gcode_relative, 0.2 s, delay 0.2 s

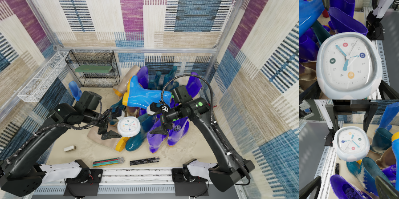R 162 -82 343, -6 84 -53, 100 7 1, 92. L 158 70 315, 4 -74 -67, -100 -6 1, 90. Camera -133 -68 868, 64 -1 -77, -1 -100 1

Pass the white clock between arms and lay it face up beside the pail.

T1 G91 G1 X-0.5 Y-0.4 Z0.4 A0.0 B0.0 C0.0 S92.6
T2 G91 G1 X-0.1 Y-0.2 Z-0.3 A0.0 B0.0 C-0.3 S80.1
